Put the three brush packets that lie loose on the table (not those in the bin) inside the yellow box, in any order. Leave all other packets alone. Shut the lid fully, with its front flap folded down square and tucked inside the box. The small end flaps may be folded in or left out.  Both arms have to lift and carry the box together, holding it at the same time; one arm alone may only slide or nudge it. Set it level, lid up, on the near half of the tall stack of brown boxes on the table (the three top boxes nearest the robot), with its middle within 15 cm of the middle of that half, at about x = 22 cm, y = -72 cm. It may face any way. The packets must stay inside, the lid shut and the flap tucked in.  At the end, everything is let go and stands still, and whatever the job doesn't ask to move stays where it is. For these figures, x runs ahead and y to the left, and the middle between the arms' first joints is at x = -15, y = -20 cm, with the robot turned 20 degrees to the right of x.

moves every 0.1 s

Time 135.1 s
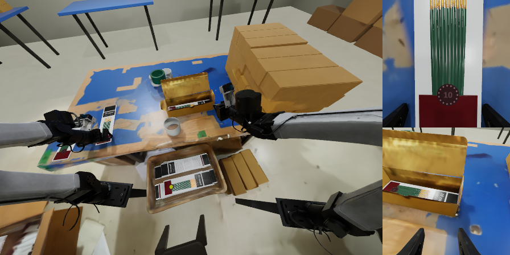C558 R528601346462542582591500542043 L370631317490591539597500523094

L505510493
L506509492497500498486
L506509492497500498486
L506509491497500498480
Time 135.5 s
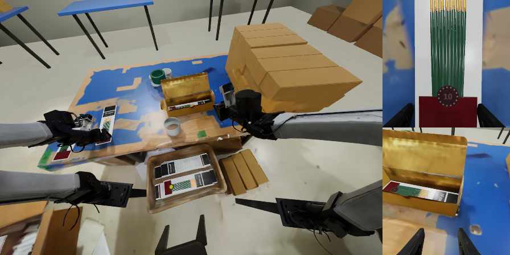C558 R528601346462542582591500542043 L370631317490591540597500523078

L506509491497500498487
L506509492497500498493
L505509492497500498495
L505509492497500498495
L505509491496500498495
L507506490496499497490
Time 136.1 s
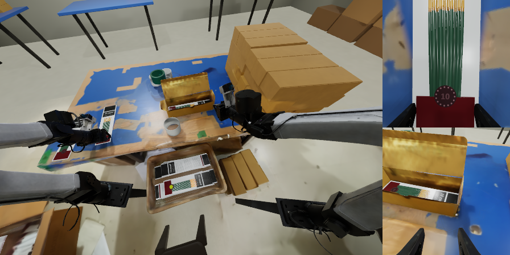C558 R528601346462542582591500542043 L370631317490591541597500523074

L508504488496499497490
L511493490497500497490
L514482493498501497490
L519465498501505498490
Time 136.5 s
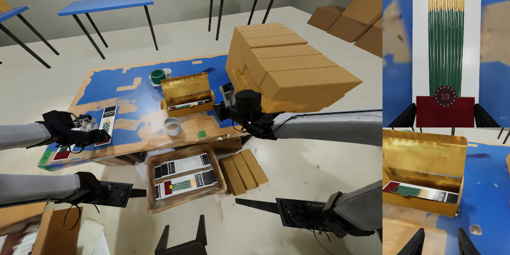C558 R528601346462542582591500542043 L372629315491592539597500523074

L522451504504509498490
L523436514509514499490
L526428519512517499490
L527430521512518500490
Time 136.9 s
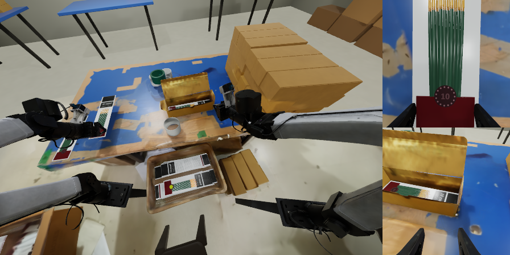C558 R528601346462542582591500542043 L376611319494588547599500512074

L527433521512518500490
L521449517509514500490
L515461513507511499490
L511476507505507499490
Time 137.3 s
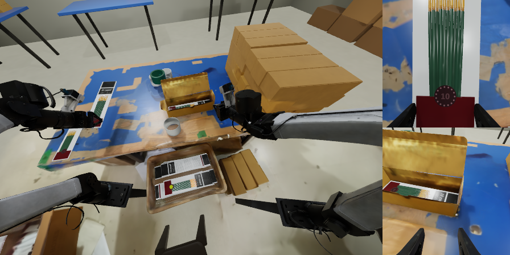C558 R528601346462542582591500542043 L380598323499584554600501500074

L509483505504505499490
L508486505504504499490
L507485506505504499490
L506485507505503499490
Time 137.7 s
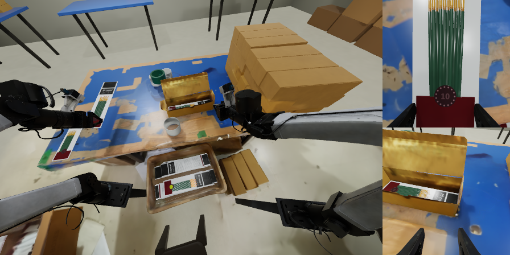C558 R528601346462542582591500542043 L381598323501585553600500499074

L506485507505503499490
L505486507505503500490
L503489505504502500490
L502494502
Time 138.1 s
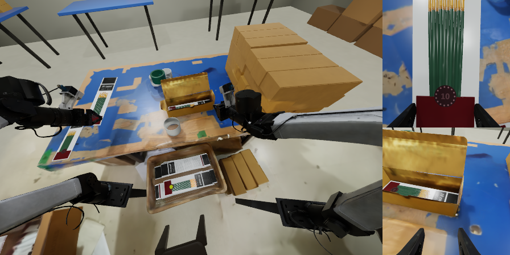C558 R528601346462542582591500542043 L383594324502583556600500497074

L500498501
hold
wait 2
L504500503500502501490
L508499505500504501490
